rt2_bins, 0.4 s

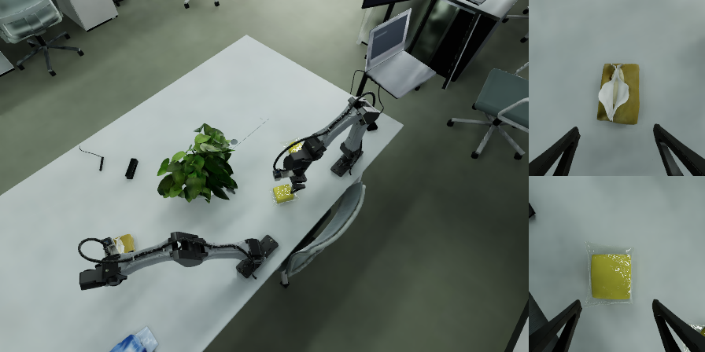R 110 1 85, 15 36 -92, 86 -50 -5, 93. L 367 727 112, 61 -14 -78, -35 -93 -11, 93. Camera -266 579 1314, 34 -37 -86, -74 -68 0

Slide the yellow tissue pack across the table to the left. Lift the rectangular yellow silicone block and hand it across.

0 128 128 129 128 128 128 0 128 129 128 128 128 127 0
